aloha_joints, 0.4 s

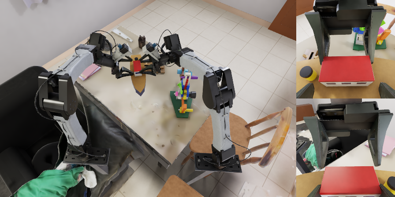R joints 27 126 106 -24 -67 -41, 396 70 214, -17 95 -27, 98 18 -1, 70. L joints -7 102 85 -44 57 58, 386 119 218, 16 -86 -48, -99 -17 -2, 86. Camera -189 0 857, 53 3 -85, 5 -100 -1
[-0.125, 1.778, 1.475, -0.764, 0.987, 1.013, 0.93, 0.477, 2.191, 1.845, -0.411, -1.174, -0.709, 0.76]

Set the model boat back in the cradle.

[-0.157, 1.795, 1.454, -0.704, 0.961, 0.949, 0.93, 0.477, 2.191, 1.845, -0.410, -1.174, -0.709, 0.32]
